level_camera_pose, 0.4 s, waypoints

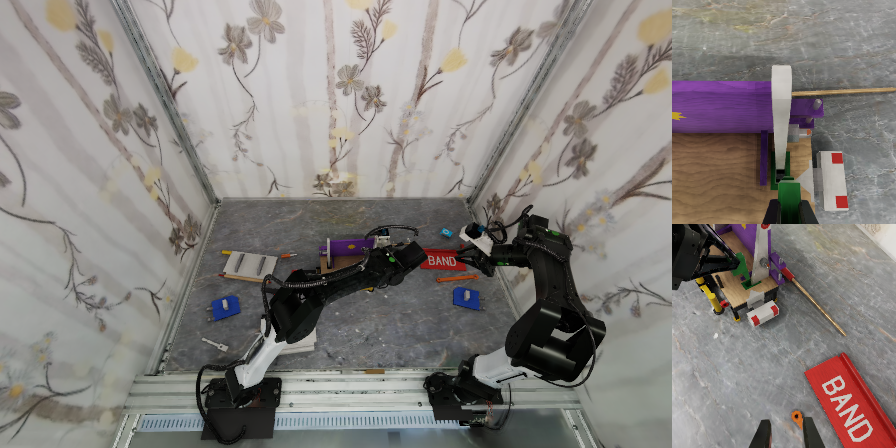R 375 676 443, -63 66 40, 48 -6 87, 18. L 151 763 485, -2 71 70, 100 -3 6, 11. Camera 893, 1 77 64, 100 -1 0
R594669361437566540548494587018 L538691371498571570600497506011

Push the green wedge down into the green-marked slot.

R592669360433564537548499588017 L537693372495571570600500507000
